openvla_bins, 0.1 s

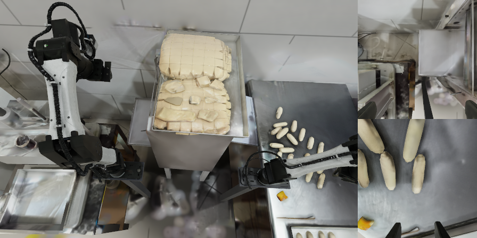R 727 261 892, -1 47 88, 89 40 -20, 35. L -298 -159 714, 0 1 100, 100 4 0, 94. Camera 1047, 0 -46 -89

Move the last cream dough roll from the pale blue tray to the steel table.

done
